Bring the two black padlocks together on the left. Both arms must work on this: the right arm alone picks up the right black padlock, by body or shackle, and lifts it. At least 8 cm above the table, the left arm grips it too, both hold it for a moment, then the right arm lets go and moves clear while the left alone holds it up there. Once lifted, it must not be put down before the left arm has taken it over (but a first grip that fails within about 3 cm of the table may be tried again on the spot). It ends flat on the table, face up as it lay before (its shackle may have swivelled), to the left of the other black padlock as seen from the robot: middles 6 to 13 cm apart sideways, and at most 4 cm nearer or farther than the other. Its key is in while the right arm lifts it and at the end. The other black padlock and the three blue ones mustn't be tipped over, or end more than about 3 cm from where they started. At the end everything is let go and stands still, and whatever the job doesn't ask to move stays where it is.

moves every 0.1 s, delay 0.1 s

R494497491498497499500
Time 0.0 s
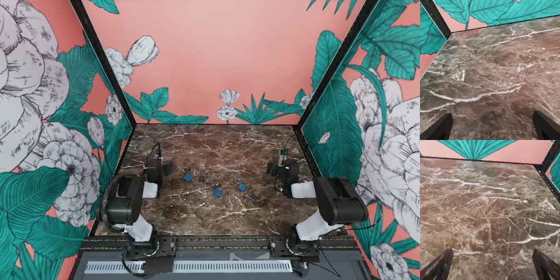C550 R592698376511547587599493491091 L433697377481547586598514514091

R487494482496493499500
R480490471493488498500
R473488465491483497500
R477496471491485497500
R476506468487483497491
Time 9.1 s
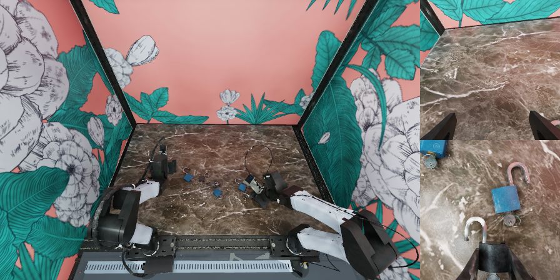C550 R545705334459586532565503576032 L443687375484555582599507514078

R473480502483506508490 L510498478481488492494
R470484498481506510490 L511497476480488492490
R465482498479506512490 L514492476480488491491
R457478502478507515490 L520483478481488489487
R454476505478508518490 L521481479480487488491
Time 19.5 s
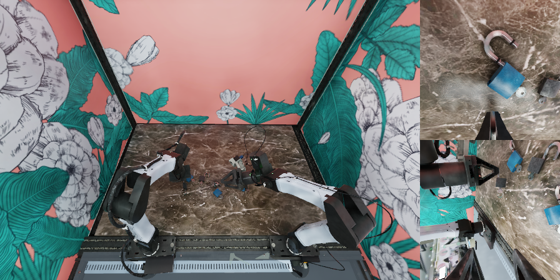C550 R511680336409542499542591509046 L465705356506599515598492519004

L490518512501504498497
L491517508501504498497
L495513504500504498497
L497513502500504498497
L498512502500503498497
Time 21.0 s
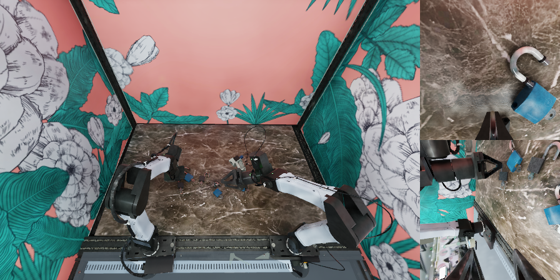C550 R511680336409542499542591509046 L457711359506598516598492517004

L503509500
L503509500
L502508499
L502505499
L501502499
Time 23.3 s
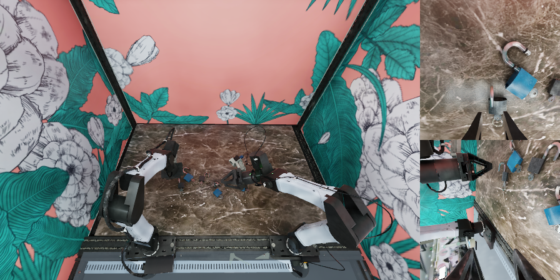C550 R511680336409542499542591509046 L457701357508599515598490516023

L500487500
L500486503
L500486504503500500500
L501486505503500500500
L501489505503500500500
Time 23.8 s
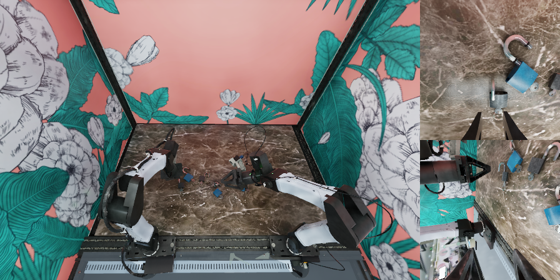C550 R511680336409542499542591509046 L457699356508599514598490515023

L500494503
hold
hold
hold
hold
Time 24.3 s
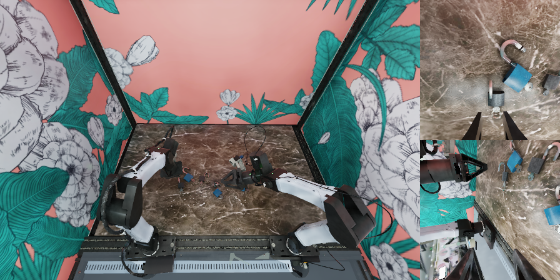C550 R511680336409542499541591509046 L457697357508599515598490515023

hold
hold
hold
hold
hold
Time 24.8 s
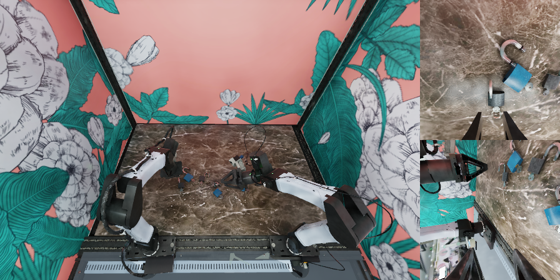C550 R511680336409542499541591509046 L457697357508599515598490515023

hold
hold
hold
hold
hold
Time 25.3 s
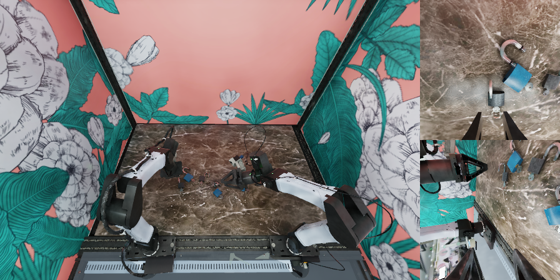C550 R511680336409542499541591509046 L457697357508599515598490515023

done
